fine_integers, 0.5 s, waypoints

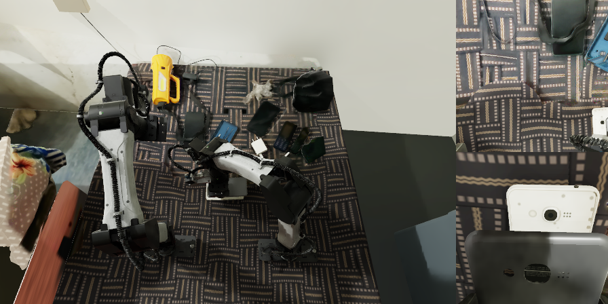R 203 32 75, -3 -8 -100, 100 6 -3, 75. L 274 250 312, 46 -2 -89, 0 -100 2, 94. Camera -132 13 932, 49 0 -87, 4 -100 2
20266,3167,7501,21279,22542,-1229,7491,27407,24978,31219,30337,-8,7459,9400

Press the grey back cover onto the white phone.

21283,4041,4479,21266,22535,-581,6426,27400,24972,31232,30335,-9,7462,9400
